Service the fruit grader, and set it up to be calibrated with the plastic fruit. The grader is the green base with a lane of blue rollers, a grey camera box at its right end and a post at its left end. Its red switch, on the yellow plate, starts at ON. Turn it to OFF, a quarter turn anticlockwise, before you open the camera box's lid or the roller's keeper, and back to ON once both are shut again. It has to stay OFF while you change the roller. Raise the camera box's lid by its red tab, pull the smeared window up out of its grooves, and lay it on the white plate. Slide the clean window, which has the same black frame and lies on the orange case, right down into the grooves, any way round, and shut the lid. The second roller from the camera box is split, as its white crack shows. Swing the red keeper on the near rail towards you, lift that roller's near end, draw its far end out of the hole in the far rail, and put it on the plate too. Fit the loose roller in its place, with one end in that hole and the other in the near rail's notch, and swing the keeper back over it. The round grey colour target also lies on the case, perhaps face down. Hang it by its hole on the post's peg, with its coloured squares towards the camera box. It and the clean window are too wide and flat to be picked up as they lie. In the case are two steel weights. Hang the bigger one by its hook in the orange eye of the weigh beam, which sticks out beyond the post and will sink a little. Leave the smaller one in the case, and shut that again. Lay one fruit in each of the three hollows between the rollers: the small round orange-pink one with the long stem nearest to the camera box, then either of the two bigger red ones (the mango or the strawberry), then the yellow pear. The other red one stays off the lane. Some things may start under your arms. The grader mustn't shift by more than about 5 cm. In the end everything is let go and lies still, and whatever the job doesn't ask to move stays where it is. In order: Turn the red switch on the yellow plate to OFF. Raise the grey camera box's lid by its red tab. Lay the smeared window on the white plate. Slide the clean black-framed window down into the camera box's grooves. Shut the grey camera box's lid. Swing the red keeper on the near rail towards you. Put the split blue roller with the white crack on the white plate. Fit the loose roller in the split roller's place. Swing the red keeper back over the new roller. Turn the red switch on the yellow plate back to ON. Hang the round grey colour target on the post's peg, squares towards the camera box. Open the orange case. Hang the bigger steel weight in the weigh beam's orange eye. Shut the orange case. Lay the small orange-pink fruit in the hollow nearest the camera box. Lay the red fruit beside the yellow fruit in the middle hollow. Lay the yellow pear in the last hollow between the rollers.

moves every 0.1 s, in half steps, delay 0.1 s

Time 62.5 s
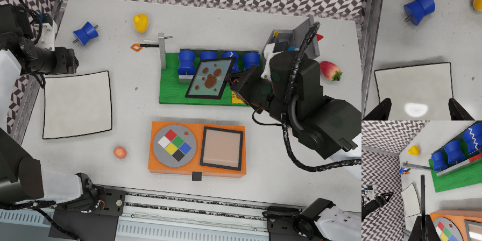C570 R529634328450558565564575482005 L418660348507588547600491502070

L530364489565530498500
L530364487565532498500
L533364484564532500500
L533360484564532500500
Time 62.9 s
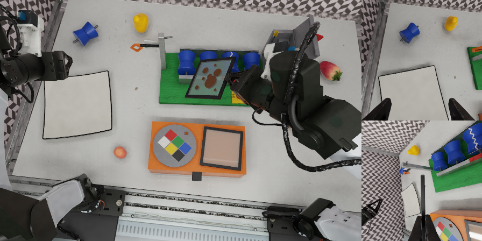C570 R529634328450558565564575482005 L422643341514573566599489492070

L536358481565532501500
L534360476565532501500
L532360472564530503500
L526372480559528506500
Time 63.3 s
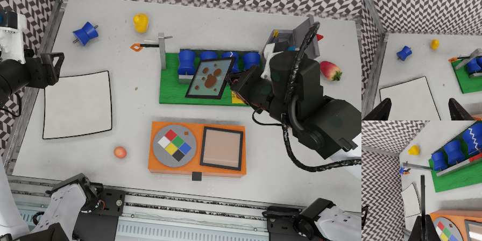C570 R529634328450558565564575482005 L425626334522555581598489481070

L522386484552524511500
L515412498540520511500
L512430508532516512500
L507442514526514512500
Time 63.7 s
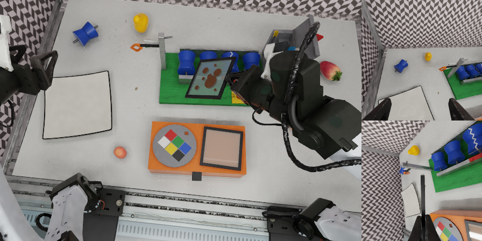C570 R529634328450558565564575482005 L427617330527542587596490475070

L502446515525512514500
L501446514525510514500
L500448516525510514500
L498452514522508514500
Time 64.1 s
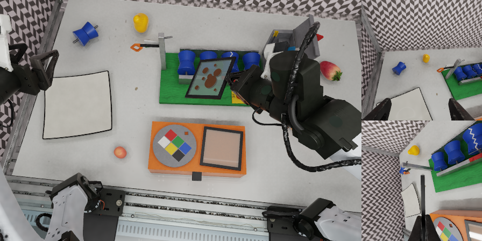C570 R529634328450558565564575482005 L428615330529539587596491472070

L498460511519506511500
L498472509512502508500
L498486506506500505500
L497496503
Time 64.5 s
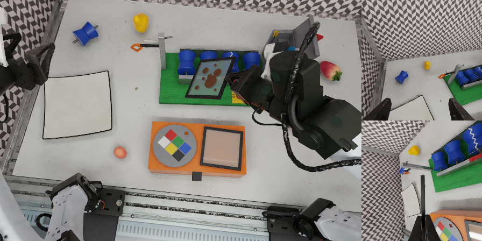C570 R529634328450558565564575482005 L428610332530533589595498469070

hold
L500504500
L499506502
L497506500
L497506500
L498504499
L500504500
L497506500
L497504500
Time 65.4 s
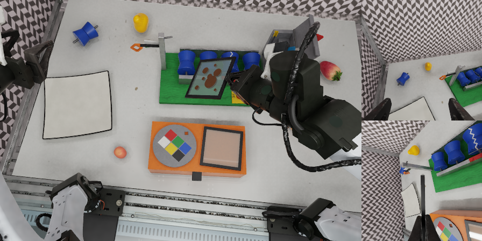C570 R529634328450558565564575482005 L428609332530532590595500469070

L498504499
hold
hold
hold
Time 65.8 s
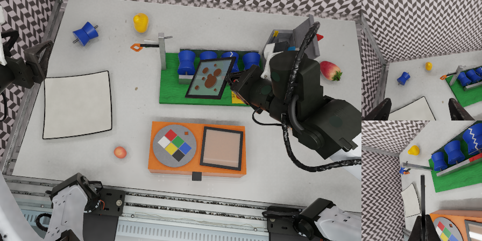C570 R529634328450558565564575482005 L427609332529533590595499470070

hold
hold
hold
hold
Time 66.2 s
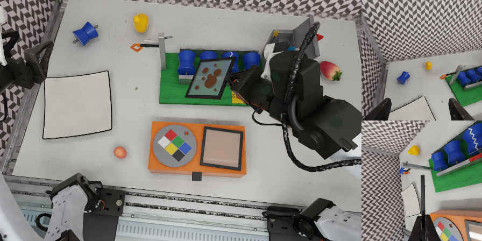C570 R529634328450558565564575482005 L427610332529533590595499470070

R466498502503496505496
R434494506505492510496
R407498509507488514496
R392502511505486515496
R392496514507488517496
R392488517508488518496
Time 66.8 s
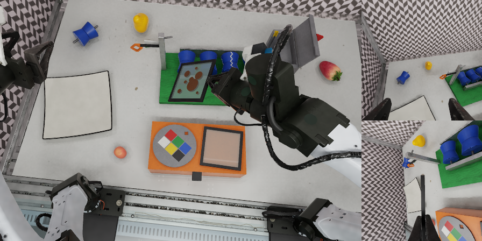C570 R516637328444557561563577487005 L427610332529533590595499470070

R391482519510488519496
R391484519508488521496
R391488516508488521496
R389492515508488521496
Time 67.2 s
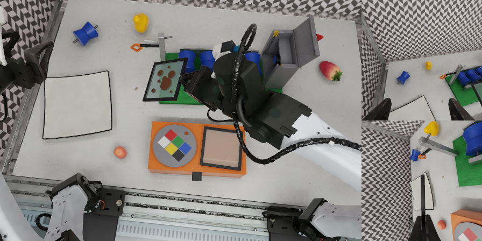C570 R500638329437552557559580492005 L427610332529533590595499470070

R390494513508486521496
R389496515508486521496
R392498514507486522496
R393500516506486521496
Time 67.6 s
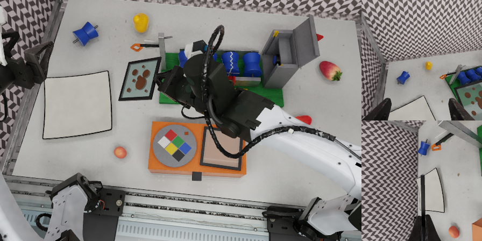C570 R484641331431547554555584497005 L427610332529533590595499470070

R396504515506486521496
R397506514506486521496
R399512515507486519496
R400514514507486519496
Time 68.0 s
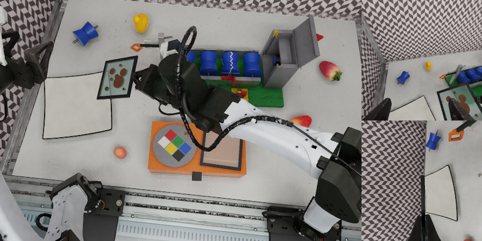C570 R469646334425542551550587501005 L427610332529533590595499470070

R400516514507486519496
R403518514506486521496
R403520514504486520496
R403522514505486518496
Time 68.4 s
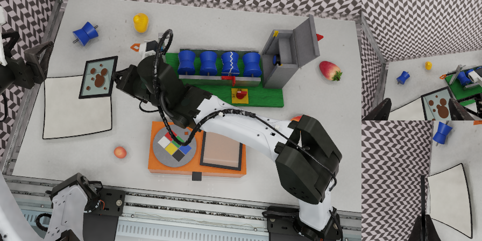C570 R455652338421537548545589505005 L427610332529533590595499470070

R407524512505486515496
R411528510505488512496
R431528506505490507496
R448530502504492501496
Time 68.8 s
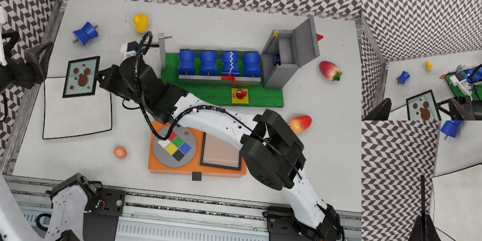C570 R442658341417533545540591508005 L427610332529533590595499470070

R464532498504494495496
R473536498505496488496
R478548494505496483496
R483558493504496480496
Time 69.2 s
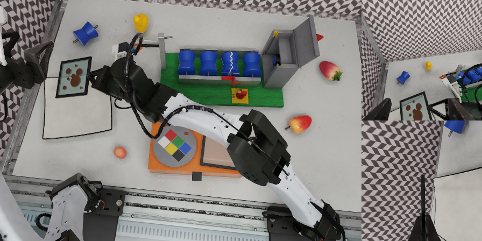C570 R436660342416532544540591510005 L427610332529533590595499470070

R486568495504498477496
R487572497503498476496
R487570499503500476496
R489568498504500474496
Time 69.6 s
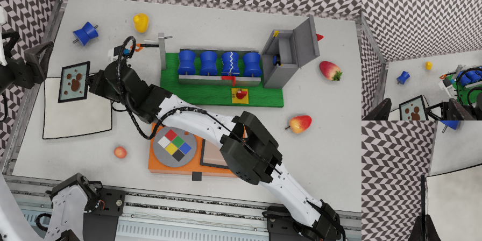C570 R434667342418538544547588512005 L427610332529533590595499470070

R487562497504500477496
R484558497504500480496
R490548496503498484496
R495538496502498486496
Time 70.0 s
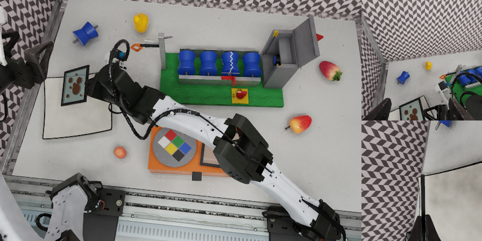C570 R431672342421543545553584513005 L427610332529533590595499470070

R501530496501498490496
R500522497501500493496
R500520497502500494496
R500520497502500494496
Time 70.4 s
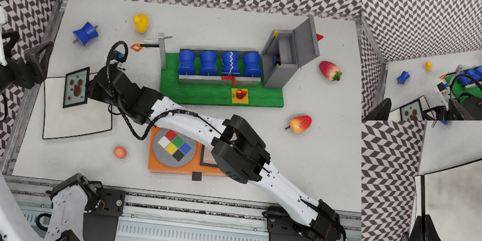C570 R431674342422545544555582513005 L427610332529533590595499470070

R500518497
R498516496
R498512499
hold
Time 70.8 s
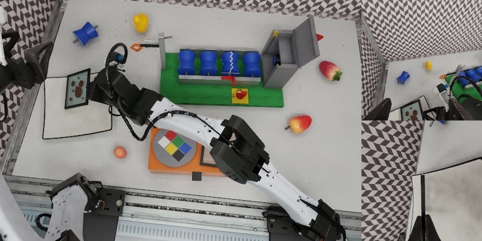C570 R431677341423546545557581514005 L427610332529533590595499470070

hold
R500496500
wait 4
R506502500494494498496
R511506496491490495496
R513506498488488495496
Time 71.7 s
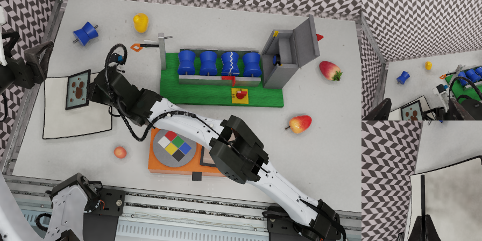C570 R431677341424547544558581514005 L427610332529533590595499470070

R512504495488486495496
R514508496490488494496
R512512495491490495496
R511512494494492495496
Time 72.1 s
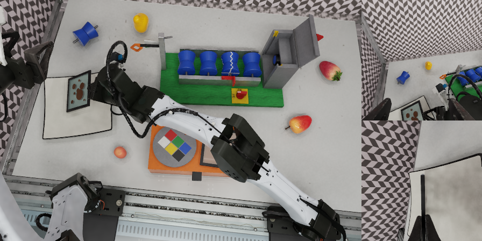C570 R432678341422549540558581513005 L427610332529533590595499470070

R508510494494494495496
R508510494494494495496
R508510494494494495496
R506520490495494490518
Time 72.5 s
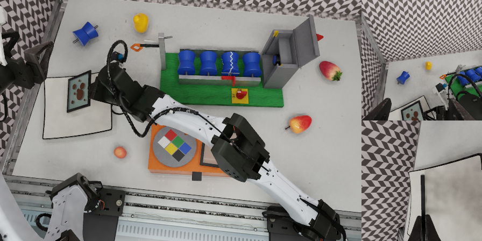C570 R432678341422549539557581513005 L427610332529533590595499470070

R505530486495494488518
R503538487498496485514
R502544491498496485500
R507554495498498485500
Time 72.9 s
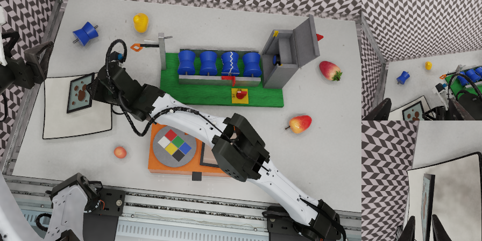C570 R432678341423551538559579514021 L427610332529533590595499470070

R511564496497500482500
R517568496497500482500
R518568497499500480500
R520564502497502482500
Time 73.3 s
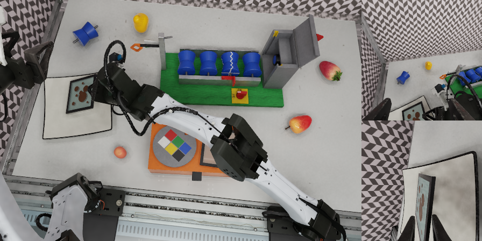C570 R433681341425554537563576515021 L427610332529533590595499470070

R524564505497502482500
R522560506496502483500
R517552502496502486500
R513546498496502489500
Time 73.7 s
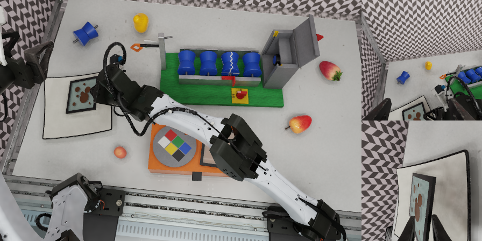C570 R434684341427557537566574516021 L427610332529533590595499470070

R510540498497502492500
R520534502497502492500
R530530502498502490500
R538526502498500490500
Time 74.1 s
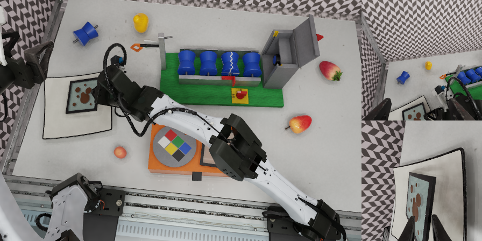C570 R435687340428559537568572515021 L427610332529533590595499470070

R540500506500502494500
R540454511501502498500
R545440513
R542420513
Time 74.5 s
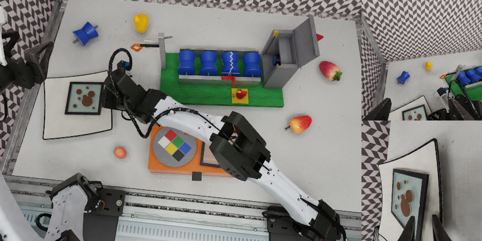C570 R440691340431563536571569514021 L427610332529533590595499470070

R540404509502500501500
R530422502
R521448497
R515478492
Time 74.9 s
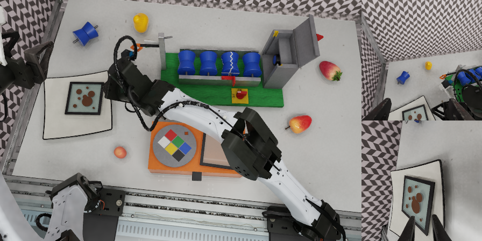C570 R443680343431561539570570515021 L427610332529533590595499470070

R515496489495498496500
R514496491495500496500
R514494491
R511486494
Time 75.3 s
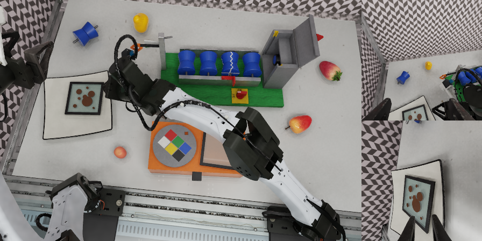C570 R444681342431562538571569515021 L427610332529533590595499470070

R505480497
R503480500
R502488501
hold
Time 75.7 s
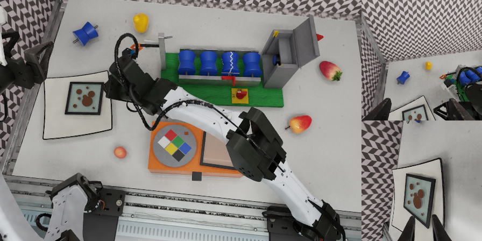C570 R445678342431562538570569515021 L427610332529533590595499470070

R502508501
R502510501
R502508501
R500508500
R500506500
R500506500
R499506502
R499506502
R497504500
R518484492
R537464485
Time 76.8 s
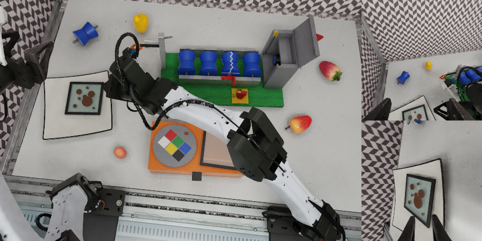C570 R446678342431562538571569514021 L427610332529533590595499470070

R558438476500496500500
R562396477506494505500
R566384473513486503500
R574398464515478498500
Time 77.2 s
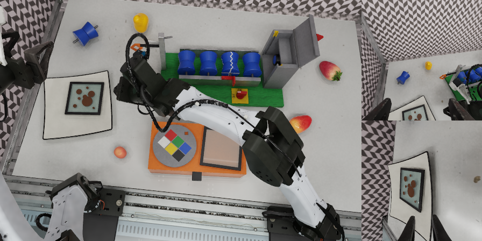C570 R456674338433565536573568512021 L427610332529533590595499470070

R583438451519464485540
R591474441520454475540
R596502435523444464540
R599516430526436461522
